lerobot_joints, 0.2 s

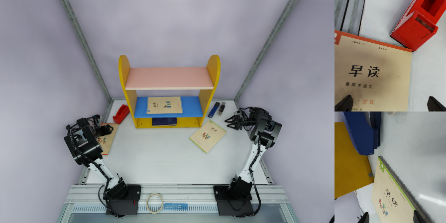R joints -29 142 112 -71 -54 -12, 449 -398 61, 30 76 -58, -23 -53 -81, 49. L joints 39 111 64 -16 33 20, 390 498 58, 64 -18 -75, 6 -96 28, 85. Camera -126 65 894, 64 -1 -77, 0 -100 1
{"right_j1.pos": -28.7, "right_j2.pos": 141.8, "right_j3.pos": 111.8, "right_j4.pos": -70.7, "right_j5.pos": -54.2, "right_j6.pos": -11.7, "right_grip.pos": 54, "left_j1.pos": 38.7, "left_j2.pos": 111.3, "left_j3.pos": 64.0, "left_j4.pos": -15.6, "left_j5.pos": 33.0, "left_j6.pos": 20.2, "left_grip.pos": 92}

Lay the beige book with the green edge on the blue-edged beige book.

{"right_j1.pos": -28.7, "right_j2.pos": 141.8, "right_j3.pos": 111.7, "right_j4.pos": -71.0, "right_j5.pos": -54.3, "right_j6.pos": -11.8, "right_grip.pos": 55, "left_j1.pos": 38.7, "left_j2.pos": 111.3, "left_j3.pos": 63.8, "left_j4.pos": -15.6, "left_j5.pos": 32.9, "left_j6.pos": 20.1, "left_grip.pos": 94}
